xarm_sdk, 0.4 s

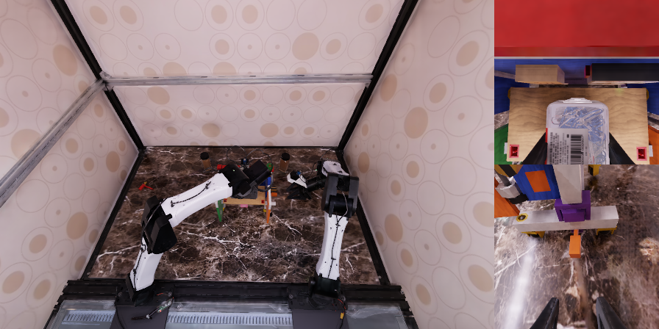R 417 -253 34, -5 82 -57, 99 -2 -11, 35. L 344 -43 167, 50 1 -87, -3 -100 -2, 49. Camera -121 -72 885, 64 2 -77, 2 -100 -1
right.set_servo_cartesian([417.4, -252.6, 33.8, -169.1, -54.6, 80.1])
right.set_gripper_position(321)
left.set_servo_cartesian([344.1, -43.5, 167.1, -178.6, -29.7, -2.1])
left.set_gripper_position(440)

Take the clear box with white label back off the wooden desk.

right.set_servo_cartesian([412.6, -258.2, 51.3, -172.1, -53.6, 82.5])
right.set_gripper_position(414)
left.set_servo_cartesian([324.2, -34.3, 214.0, -179.3, -29.8, -0.3])
left.set_gripper_position(48)
